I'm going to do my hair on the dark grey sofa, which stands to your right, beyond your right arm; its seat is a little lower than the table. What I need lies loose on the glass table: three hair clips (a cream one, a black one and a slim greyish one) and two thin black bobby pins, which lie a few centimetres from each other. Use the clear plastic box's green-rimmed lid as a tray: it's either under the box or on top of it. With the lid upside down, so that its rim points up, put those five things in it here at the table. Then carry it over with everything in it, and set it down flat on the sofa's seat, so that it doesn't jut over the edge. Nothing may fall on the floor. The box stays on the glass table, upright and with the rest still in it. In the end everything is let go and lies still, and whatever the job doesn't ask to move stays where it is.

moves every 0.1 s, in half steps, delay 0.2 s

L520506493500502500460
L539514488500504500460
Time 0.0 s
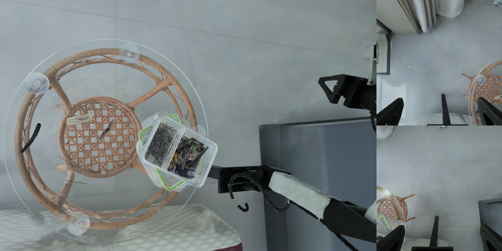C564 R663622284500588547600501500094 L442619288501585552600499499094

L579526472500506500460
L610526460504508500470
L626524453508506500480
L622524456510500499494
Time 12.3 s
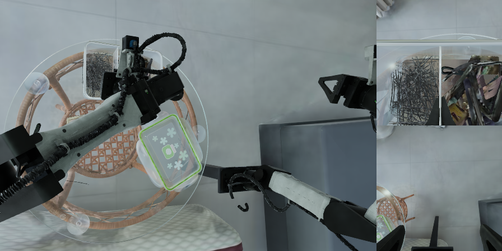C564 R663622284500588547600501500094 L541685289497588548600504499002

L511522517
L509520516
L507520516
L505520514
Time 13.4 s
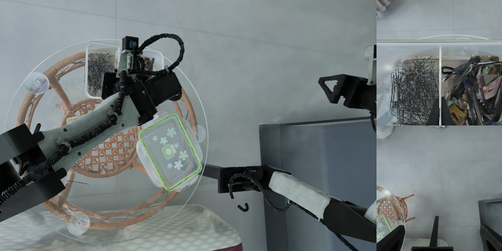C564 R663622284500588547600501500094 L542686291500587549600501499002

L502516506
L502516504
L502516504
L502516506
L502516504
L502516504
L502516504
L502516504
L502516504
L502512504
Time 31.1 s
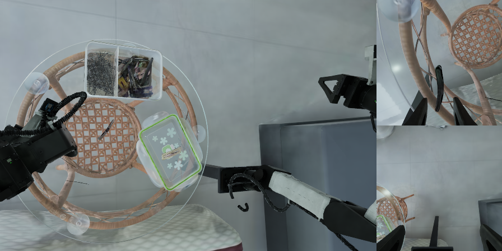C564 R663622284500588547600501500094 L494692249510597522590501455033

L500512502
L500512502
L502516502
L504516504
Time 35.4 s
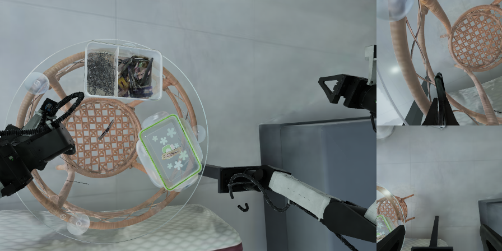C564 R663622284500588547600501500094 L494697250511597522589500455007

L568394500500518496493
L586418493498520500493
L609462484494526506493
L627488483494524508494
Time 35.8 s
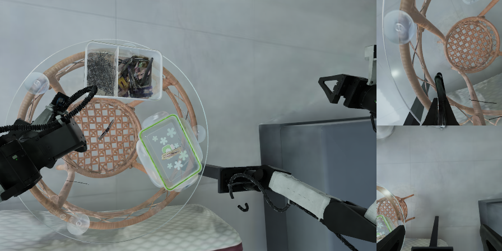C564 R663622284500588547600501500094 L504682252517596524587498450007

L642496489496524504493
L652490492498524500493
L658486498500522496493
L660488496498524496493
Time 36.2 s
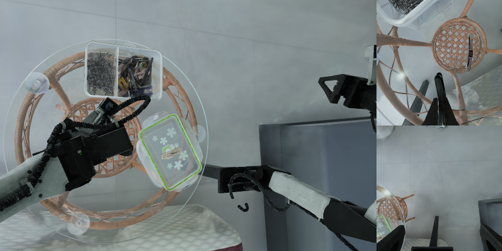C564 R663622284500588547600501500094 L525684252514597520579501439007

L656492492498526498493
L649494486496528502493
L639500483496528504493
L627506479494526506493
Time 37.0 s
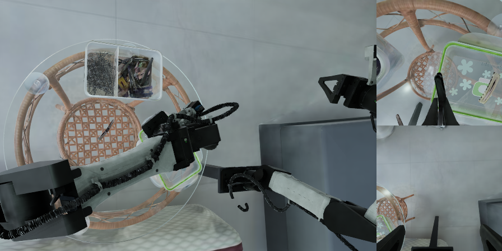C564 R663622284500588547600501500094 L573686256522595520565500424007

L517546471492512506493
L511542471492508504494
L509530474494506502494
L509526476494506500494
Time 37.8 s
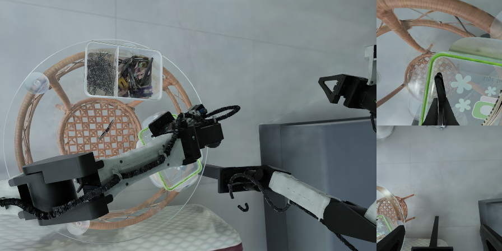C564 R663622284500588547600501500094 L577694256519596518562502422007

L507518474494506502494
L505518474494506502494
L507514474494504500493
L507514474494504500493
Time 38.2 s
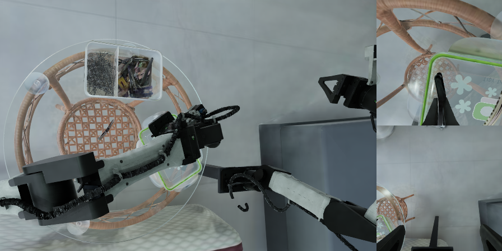C564 R663622284500588547600501500094 L577694256519596518562502421007

L507514474494504500493
L507514476494504500494
L507514476494504500493
L505512478494504500493
L505512482494504502494
L503512484
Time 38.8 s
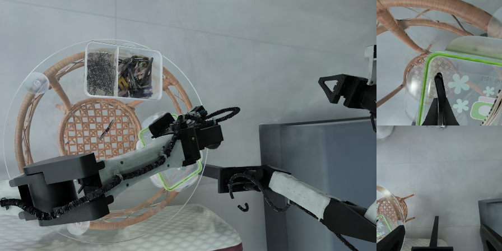C564 R663622284500588547600501500094 L577695254520597517561501421007

L503512484
L505508486
L505504486
L505504486
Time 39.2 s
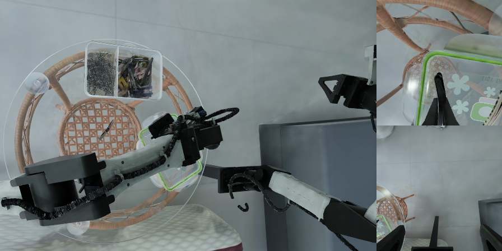C564 R663622284500588547600501500094 L577696254519597517561501421007

L505504486
L505504486
L505504486
L505504486
L505504486
L505502488
L506498492
L502498494
hold
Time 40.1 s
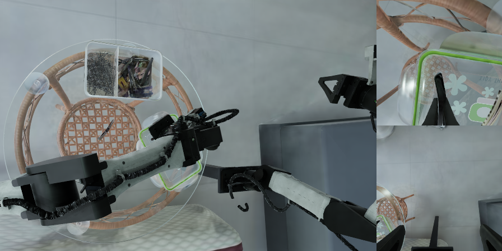C564 R663622284500588547600501500094 L578696253519597515560500420007

hold
L500498498500500500523
L500498498500500500523
L500498498500500500518
hold
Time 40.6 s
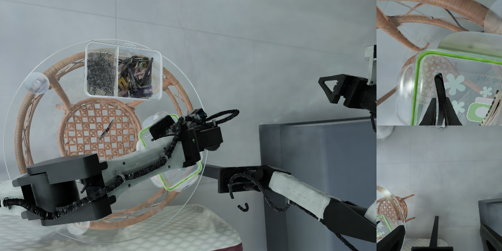C564 R663622284500588547600501500094 L578696253519597515560500420028

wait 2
L498476500
L498454500500496500500
L478424503500490498500
L456402504500484500500
L404414507500474500500
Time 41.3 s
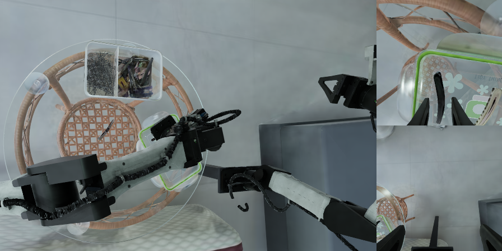C564 R663622284500588547600501500094 L578694253520597515560500420028

L365418513502466496500
L339436521504462492500
L350450536507456486500
L384476546509458481500
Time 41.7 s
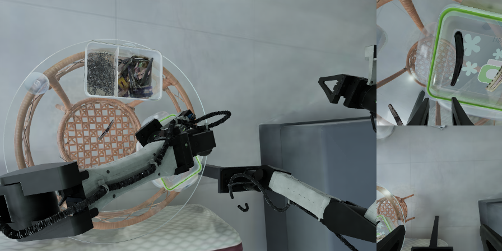C564 R663622284500588547600501500094 L557688249510599513567503425028

L410496543511464481500
L454512534511474483500
L480518529511480483500
L504506530511486483500
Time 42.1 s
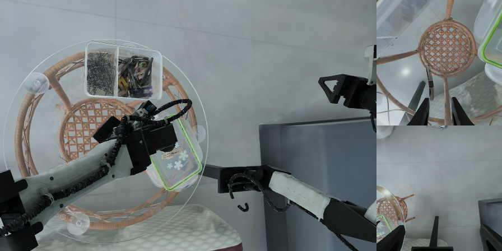C564 R663622284500588547600501500094 L538691251508599514577503436028

L508498530511488483500
L506490530511488487500
L501488526509490489500
L495486524510490491500
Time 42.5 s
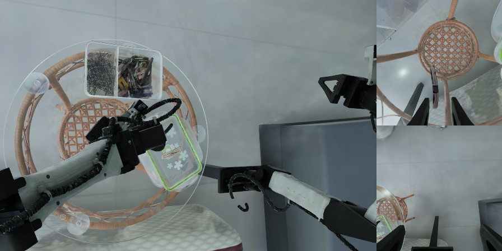C564 R663622284500588547600501500094 L539694252512598515578500438028

L493486522508490494500
L491486522508490494500
L493484522508490494500
L493484522508490494500
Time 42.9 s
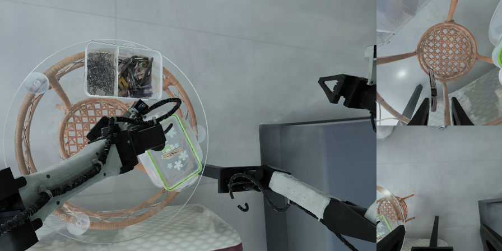C564 R663622284500588547600501500094 L539694252513598516578500438028

L491484522508490496500
L491484522508490496500
L493484522508490494500
L491484522508490496500
L491484522508490496500
L493484522508490494500
L493484522508490496500
L493484522508490496500
L491484522508490496500
L491484522508490496500
L491484522508490496500
L493484522508490496500
L491484522508490496500
L493484520508492496500
L495486516506492494500
L495486514506492494500
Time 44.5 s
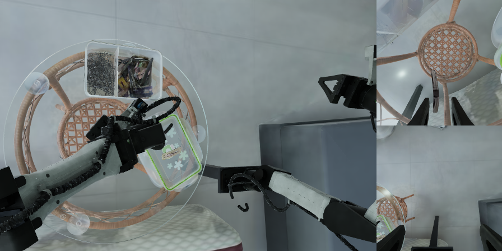C564 R663622284500588547600501500094 L539694253512598517579500439028

L495484514506492494500
L497484514506494494500
L497482516506494494500
L497482514506494494500
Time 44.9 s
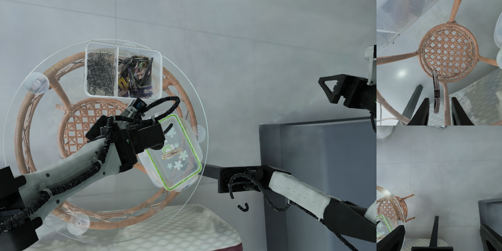C564 R663622284500588547600501500094 L538695253512598517579500439028

L495490516506492494500
L495496516506492494500
L495496516506492494500
L497498518506492494500
L497500518506492494500
L497502516506492496500
L495506514506492496500
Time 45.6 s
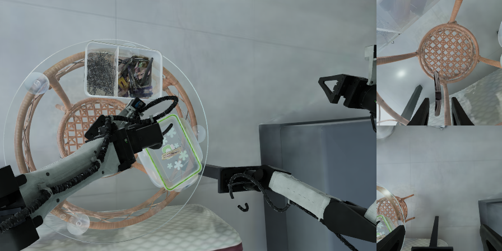C564 R663622284500588547600501500094 L538696253513598517580500440028

L497510514506492496500
L495512514506494498500
L497508514506494498500
L497506514504494498500
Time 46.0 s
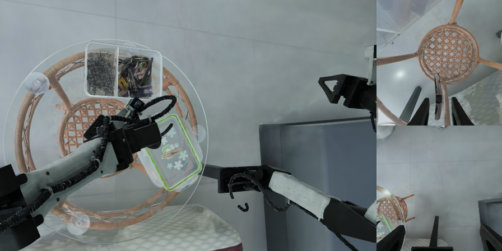C564 R663622284500588547600501500094 L538697253514597518580499441028

L493506512504494500500
L491506511504494500500
L491506511504494500500
L491506513504494500500
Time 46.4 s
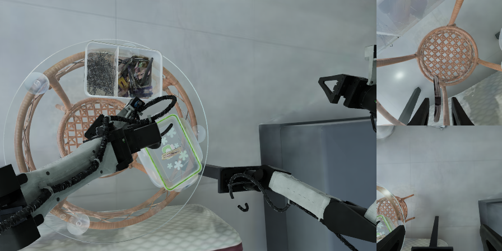C564 R663622284500588547600501500094 L539697254515597518580499441028

L493504512504494500500
L493504512504494500500
L493504512504494500500
L493504512504494500500
L493504512504494500500
L495504510504494500500
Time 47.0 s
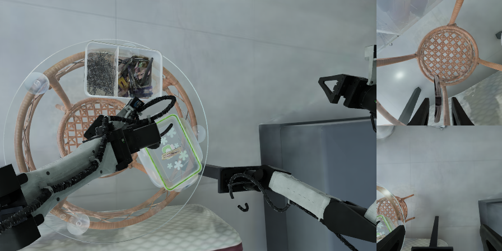C564 R663622284500588547600501500094 L538697254515597518581499441028

L496502508
L498500504
hold
hold
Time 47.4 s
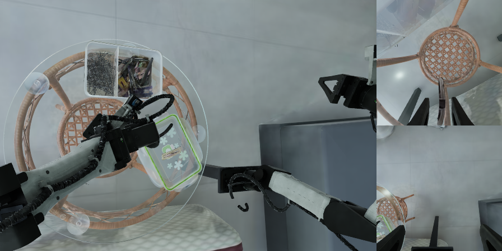C564 R663622284500588547600501500094 L538698255514597520582500443028

L498500502500500500471
L498500502500500500471
L498500500500500500489
L498500500500500500495
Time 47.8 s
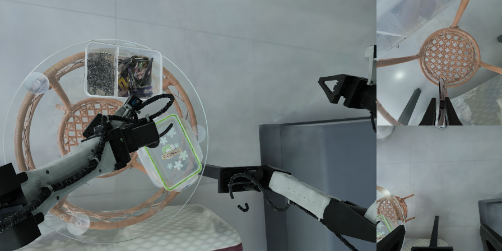C564 R663622284500588547600501500094 L538698255514597520582500443006

L498500500500500500495
L498500500500500500495
L500480500500502500495
L500460498
L514426495500508500495
L530392492500512500495
L569388484500520496495
L591406471500528498495
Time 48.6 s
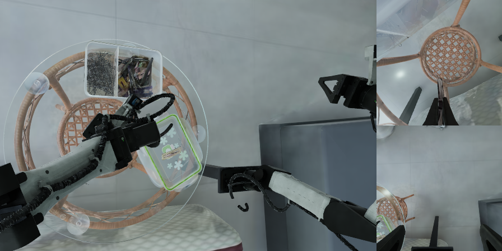C564 R663622284500588547600501500094 L539693256513597520582500443006

L610450454498536504495
L619496440497540512495
L613528438495540516495
L605530440495538516495
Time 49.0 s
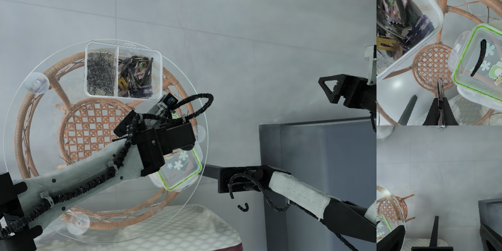C564 R663622284500588547600501500094 L560680254523595521575496434006

L589526449495532512495
L578526454494530508495
L548540457495526510494
L532550460495522510494
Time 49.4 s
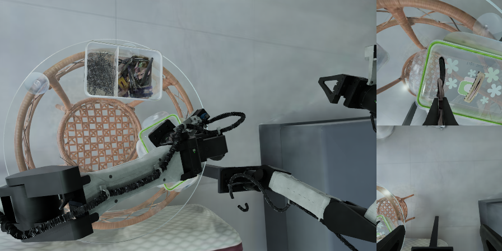C564 R663622284500588547600501500094 L578685250523595519566499425006

L514552465495518510494
L508548470494514506494
L507534474494512504494
L507528474494512502494
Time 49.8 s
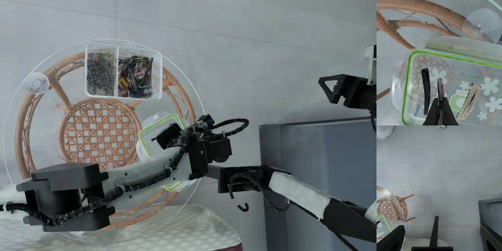C564 R663622284500588547600501500094 L581693248520596518563502422006

L507524474494512502494
L505524474494512502494
L505522474494510502494
L505522474494510502494
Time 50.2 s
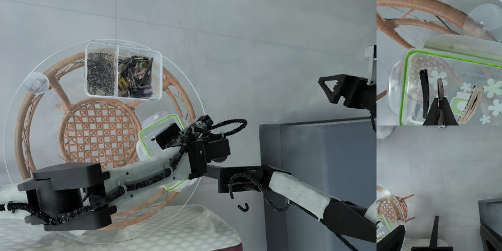C564 R663622284500588547600501500094 L581693248520596518562502422006

L505518474494510502494
L505518474494510502494
L505518474494510502494
L505518474494510502494
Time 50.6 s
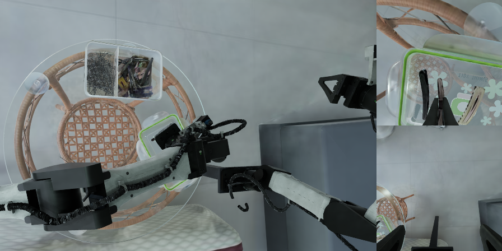C564 R663622284500588547600501500094 L581694248520596518562502422006

L505518474494510502494
L505518474494510502494
L505518474494510502494
L505516476494510502494
L503514482496508504494
L502508492
hold
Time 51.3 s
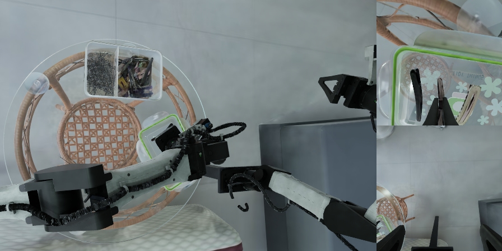C564 R663622284500588547600501500094 L581696245520597515560501420006

L502496500
L502496500
L502496500
L502496500
L500496500
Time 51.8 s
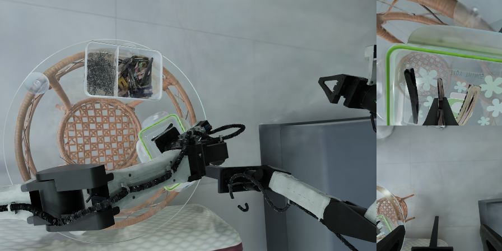C564 R663622284500588547600501500094 L581696245520597515559501419006

L498496500
L498496500
L500496500
L498496500
L498496500
L498496500500500500521
L498496500500500500521
L498496500500500500516
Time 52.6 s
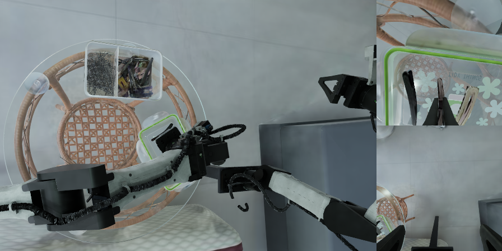C564 R663622284500588547600501500094 L582696245520597515558500419009

L498496500
L498496502
L498496502
L498474500500504498500
L498452500500510498500
L478422497500526496500
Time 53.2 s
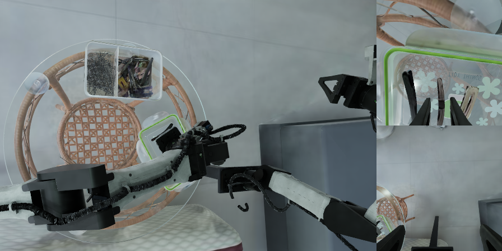C564 R663622284500588547600501500094 L582696245520597515558500419025

L458392496500542494500
L411396489499560490500
L379398486501572482500
L361420489501582476500
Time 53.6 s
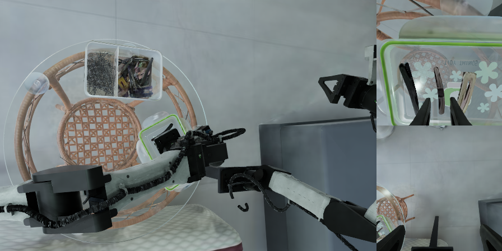C564 R663622284500588547600501500094 L575692242518598509542501409025

L371440493500586470500
L381456490500590466500
L377466484500594468500
L375468481500596468500
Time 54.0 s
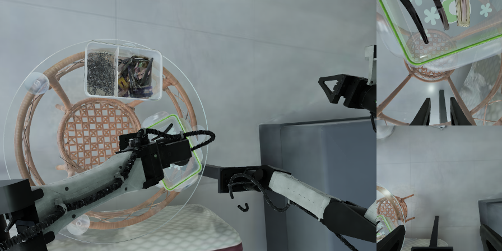C564 R663622284500588547600501500094 L546687239520598497505496400025

L371470477498596468500
L389484478498586470500
L403500477499576474500
L437518477499556480500
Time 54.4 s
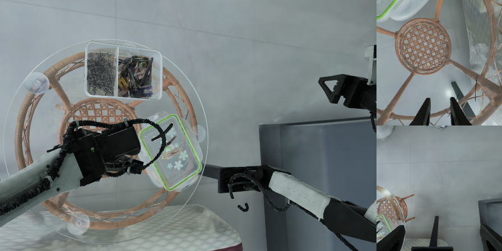C564 R663622284500588547600501500094 L524685237525596484463494407025

L463526482499538484500
L489518489499522484500
L504510496501512484500
L506502500501504486500
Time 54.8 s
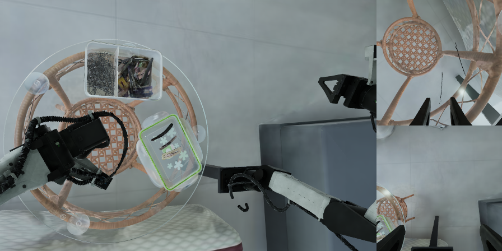C564 R663622284500588547600501500094 L514691234523595477442494418025

L504498500499502490500
L502496498498500492500
L500496496498498492500
L500496496496498492500
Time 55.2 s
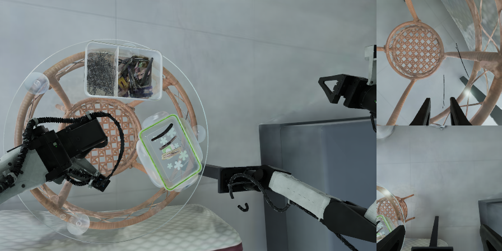C564 R663622284500588547600501500094 L515691235526594478440498420025

L498496496496498494500
L496496496496498494500
L496496496496498494500
L498496496496498494500
L496496496496498494500
L496496496498498494500
L496496496498498494500
L496496496498498494500
L496496496496498494500
L496496496496498494500
L498494498498498494500
